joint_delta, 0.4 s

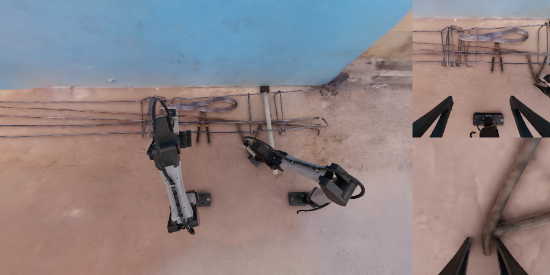R joints 50 104 53 -18 2 5, 240 -29 13, 25 25 -94, 71 -71 0, 42. L joints 12 79 101 -86 5 11, 277 356 320, 45 0 -89, 0 -100 0, 93. Camera 70 229 1076, 25 0 -97, -1 -100 0

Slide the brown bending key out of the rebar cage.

R496501500502500503501
